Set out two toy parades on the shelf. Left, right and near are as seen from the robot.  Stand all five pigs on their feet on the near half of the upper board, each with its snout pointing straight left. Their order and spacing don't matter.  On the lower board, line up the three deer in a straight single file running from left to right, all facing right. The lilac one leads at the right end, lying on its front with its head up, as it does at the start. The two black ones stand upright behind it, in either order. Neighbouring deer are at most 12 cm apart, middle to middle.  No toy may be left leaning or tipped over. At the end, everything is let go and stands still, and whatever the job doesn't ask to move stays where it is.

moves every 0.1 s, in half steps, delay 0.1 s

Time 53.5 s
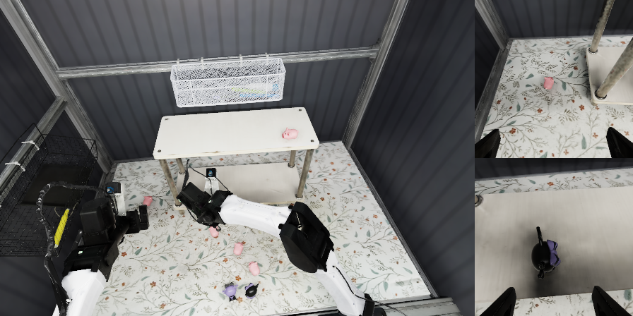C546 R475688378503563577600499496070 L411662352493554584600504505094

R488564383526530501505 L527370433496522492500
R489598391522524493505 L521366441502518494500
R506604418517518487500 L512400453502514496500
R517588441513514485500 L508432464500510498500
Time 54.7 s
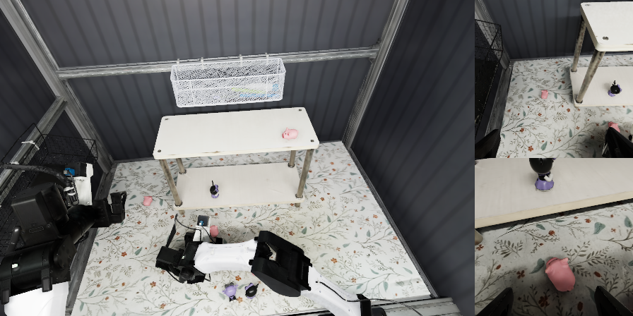C546 R469706352515551584598501482075 L412629340502549587600501497094

R510504494502500492500 L506492498
R506502496502500494500 L504494498
R504498500
R504500500
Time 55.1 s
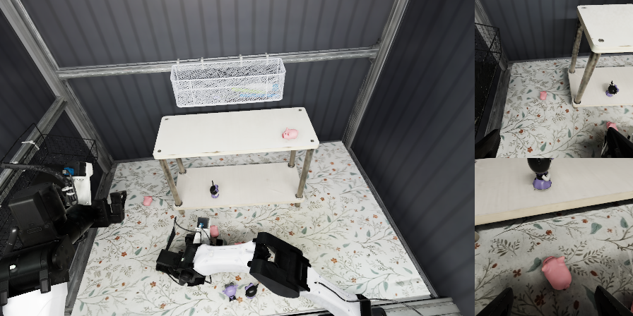C546 R470706351517550585598498482075 L412627340503549587600501496094

hold
hold
hold
R493512514500498504500
R485524525502496506500
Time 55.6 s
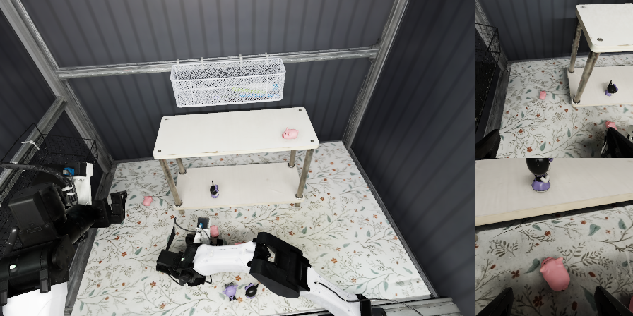C546 R470706351517549585598498482075 L413627340504549587600501495094

R490534538502496504500
R498540546
R508540548500500500500
R510536545
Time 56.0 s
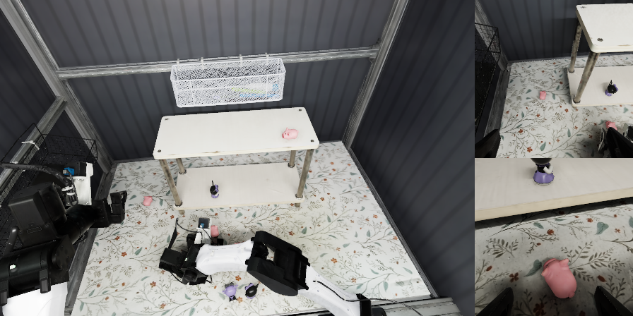C546 R470711355516548586598498483075 L412627340504549587600501495094

R504528534498500500500
R503522524
R499514518
R499510514
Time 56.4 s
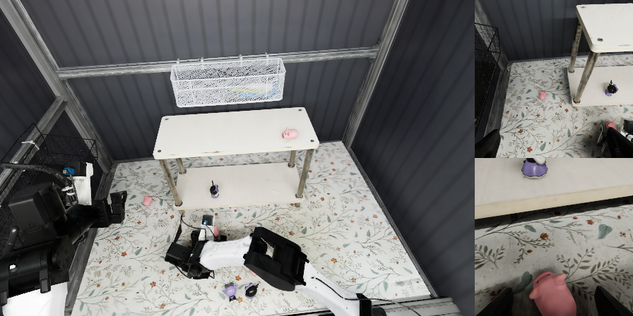C546 R472715360518548586598497481075 L412627340504549587600501495094

R498506510496498502495
R498506510496498502495
R498504508496500502492
R498504508496500502492
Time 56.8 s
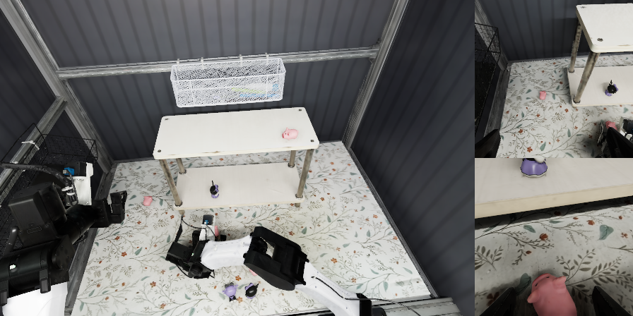C546 R473716360518548586598497482069 L412627340504549587600501495094

R496504508496500502492
R496504508496498502492
R496502508498498504492
R492498504498498504492
